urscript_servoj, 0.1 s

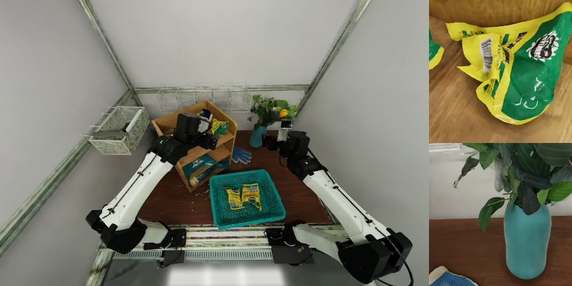R joints 13 70 64 -13 8 8, 405 -245 310, 94 5 -34, 2 -100 -9, 89. L joints -36 85 101 -48 -3 0, 365 83 373, 74 -42 -53, -50 -87 -1, 87. Camera -40 57 789, 65 0 -76, -1 -100 -1
servoj([0.2233, 1.2227, 1.1114, -0.2329, 0.1412, 0.1440]) # right
rq_move(0) # right
servoj([-0.6280, 1.4868, 1.7653, -0.8292, -0.0517, -0.0073]) # left
rq_move(4) # left

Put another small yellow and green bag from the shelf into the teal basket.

servoj([-0.6223, 1.5682, 1.7945, -0.7718, 0.0035, 0.0151]) # left
rq_move(1) # left
